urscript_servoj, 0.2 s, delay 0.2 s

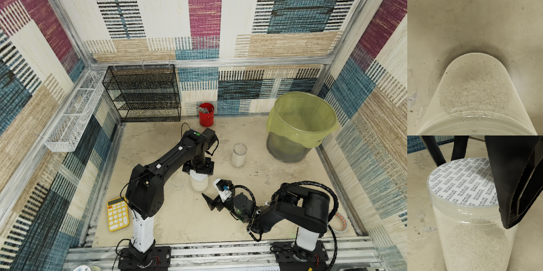R joints 62 105 23 71 19 3, 242 30 87, 72 66 -20, 68 -73 0, 94. L joints -37 112 100 -77 0 -26, 302 85 116, -1 1 -100, -18 -98 0, 83. Camera -109 59 905, 62 0 -78, -3 -100 -2
servoj([1.0797, 1.8322, 0.3994, 1.2356, 0.3247, 0.0521]) # right
rq_move(0) # right
servoj([-0.6400, 1.9634, 1.7382, -1.3454, -0.0004, -0.4581]) # left
rq_move(29) # left

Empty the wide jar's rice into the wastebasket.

servoj([1.0785, 2.1928, 0.6530, 1.4885, 0.4364, 0.0116]) # right
servoj([-0.5848, 1.9766, 1.8323, -1.4053, -0.0019, -0.4036]) # left
rq_move(139) # left
